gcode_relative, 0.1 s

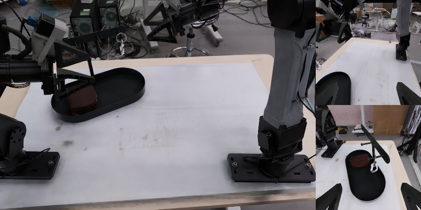R 328 -9 202, -14 93 -33, 99 14 -3, 91. L 121 124 217, 31 -93 -20, -95 -32 0, 91. Camera -326 -36 550, 71 0 -71, 1 -100 1

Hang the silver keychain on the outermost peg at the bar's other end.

T1 G91 G1 X0.2 Y-0.2 Z-0.3 A0.0 B0.0 C0.0 S91.8
T2 G91 G1 X0.0 Y0.0 Z0.0 A0.0 B0.0 C0.0 S91.8
